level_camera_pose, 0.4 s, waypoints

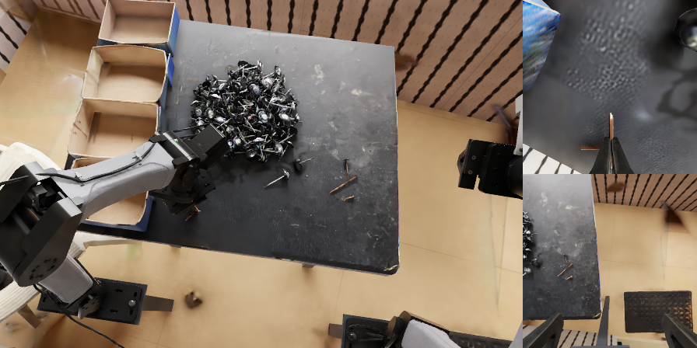R 351 586 212, 8 88 47, 99 0 -17, 92. L -153 879 237, -4 100 -4, 82 5 58, 2. Camera 903, 0 95 32, 100 0 0
R588646303508588547599500483092 L462720309496600496582505558002

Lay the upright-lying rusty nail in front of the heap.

L468708307500600501593500537000
